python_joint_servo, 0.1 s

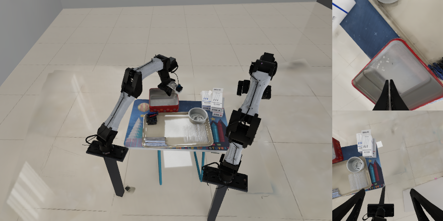R joints -13 76 97 -83 -5 -12, 275 -356 311, 49 -2 -87, 0 -100 2, 95. L joints -23 141 138 -80 10 92, 449 87 93, 4 -19 -98, -90 42 -12, 5. Camera -599 -182 953, 71 19 -68, 26 -96 0
right.servo_j([-0.221, 1.320, 1.698, -1.448, -0.089, -0.210])
right.gripper.move(0.095)
left.servo_j([-0.407, 2.467, 2.408, -1.398, 0.170, 1.601])
left.gripper.move(0.005)

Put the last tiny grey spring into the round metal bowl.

left.servo_j([-0.412, 2.497, 2.354, -1.369, 0.171, 1.603])
left.gripper.move(0.020)
